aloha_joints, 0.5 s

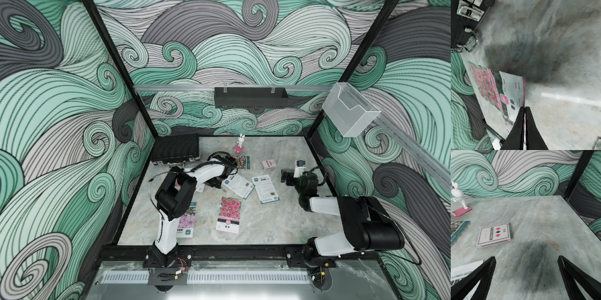R joints -1 90 22 44 1 1, 386 -314 80, 91 -4 -41, -5 -100 1, 90. L joints -37 117 86 -68 -31 -28, 330 164 60, 20 50 -85, -15 -84 -53, 1. Camera -55 60 795, 64 0 -77, 0 -100 0
[-0.640, 2.050, 1.496, -1.184, -0.547, -0.497, 0.01, -0.024, 1.577, 0.385, 0.760, 0.024, 0.019, 1.00]

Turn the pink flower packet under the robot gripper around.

[-0.488, 2.142, 1.649, -1.416, -0.445, -0.837, 0.00, -0.024, 1.577, 0.385, 0.760, 0.024, 0.019, 1.00]
